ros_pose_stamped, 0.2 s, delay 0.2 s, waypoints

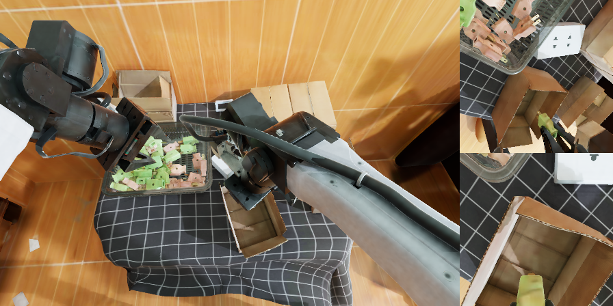R 308 -12 148, 17 20 -97, 70 -72 -3, 15. L 342 149 255, 26 -40 -88, 66 -59 47, 44. Camera 112 -3 628, 51 5 -86, 2 -100 -4
right_pose: {position: {x: 0.3080, y: -0.0118, z: 0.1480}, orientation: {x: -0.919, y: -0.371, z: -0.117, w: 0.061}}
right_gripper: {position: 0.0151}
left_pose: {position: {x: 0.3425, y: 0.1491, z: 0.2552}, orientation: {x: 0.890, y: 0.384, z: 0.043, w: 0.243}}
left_gripper: {position: 0.0440}

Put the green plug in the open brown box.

right_pose: {position: {x: 0.2980, y: -0.0171, z: 0.1171}, orientation: {x: -0.925, y: -0.365, z: -0.096, w: 0.042}}
right_gripper: {position: 0.0000}
left_pose: {position: {x: 0.3428, y: 0.1491, z: 0.2551}, orientation: {x: 0.887, y: 0.388, z: 0.040, w: 0.246}}
left_gripper: {position: 0.0445}
